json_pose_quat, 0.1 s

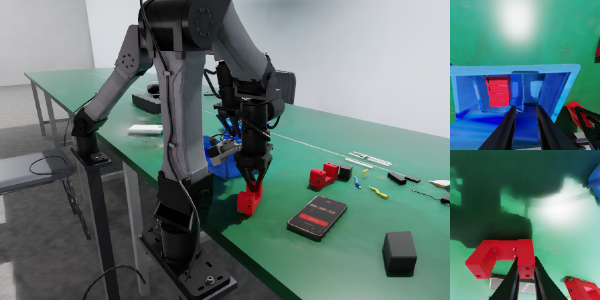R 241 -230 37, 2 -4 -100, 86 51 -1, 21. L 323 -63 107, 16 -6 -98, 2 -100 7, 32. Camera -200 -702 361, 56 75 -35, 80 -60 0
{"right": {"position": [0.241, -0.230, 0.037], "rotation": [0.019, 0.494, 0.869, -0.015], "gripper": 0.021}, "left": {"position": [0.323, -0.063, 0.107], "rotation": [0.033, 0.996, 0.013, 0.081], "gripper": 0.032}}

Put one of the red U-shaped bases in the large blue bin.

{"right": {"position": [0.241, -0.230, 0.047], "rotation": [0.019, 0.494, 0.869, -0.014], "gripper": 0.000}, "left": {"position": [0.317, -0.035, 0.146], "rotation": [0.045, 0.994, -0.008, 0.094], "gripper": 0.074}}
